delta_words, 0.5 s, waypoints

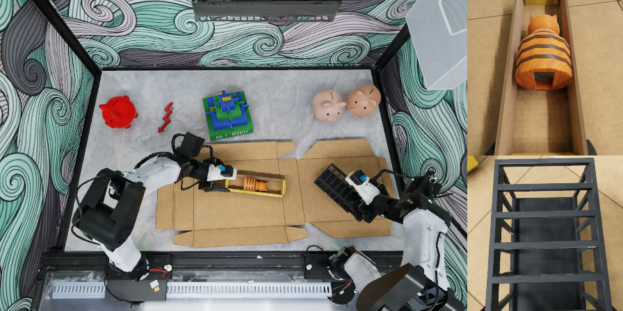R 359 804 168, -40 81 43, 74 1 67, 69. L -25 861 227, 76 64 -10, -12 -1 -99, 55. Camera 893, 0 94 35, 100 0 0

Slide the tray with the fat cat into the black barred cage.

R left 52 down 16 near 11 tipaway 1 ccw 28 tipleft 1 close 41 L right 3 up 3 away 1 tipright 1 close 7
